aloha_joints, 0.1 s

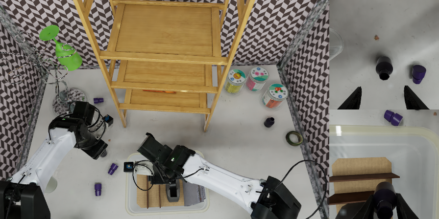R joints 55 102 77 -44 -6 -36, 217 41 102, 11 34 -93, 99 2 12, 33. L joints -9 95 68 -57 2 28, 312 252 83, 9 -5 -99, -59 -80 -1, 61. Camera 15 -3 941, 47 0 -88, -2 -100 -1
[-0.156, 1.657, 1.191, -0.987, 0.031, 0.481, 0.65, 0.966, 1.782, 1.345, -0.771, -0.101, -0.633, 0.35]

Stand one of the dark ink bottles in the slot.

[-0.156, 1.657, 1.191, -0.987, 0.031, 0.481, 0.64, 0.965, 1.816, 1.342, -0.774, -0.099, -0.634, 0.32]
